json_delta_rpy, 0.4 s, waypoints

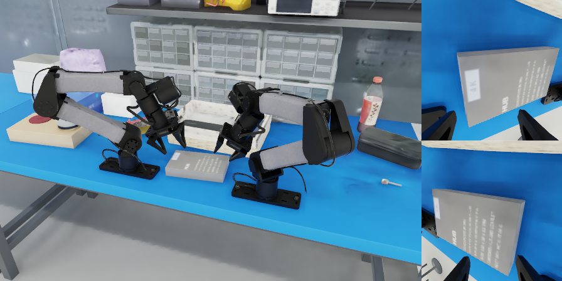R 77 -76 77, 10 51 -86, 17 -86 -49, 54. L 62 92 78, 10 -41 -91, 9 -90 42, 73. Camera -820 -332 635, 83 28 -48, 32 -95 0

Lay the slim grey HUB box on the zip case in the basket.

{"right": {"position": {"x": 3.3, "y": 2.7, "z": -8.0}, "rotation": {"roll": 0.0, "pitch": 0.2, "yaw": 0.1}}, "left": {"position": {"x": 1.2, "y": -4.1, "z": -7.3}, "rotation": {"roll": 0.1, "pitch": 0.3, "yaw": 0.0}}}
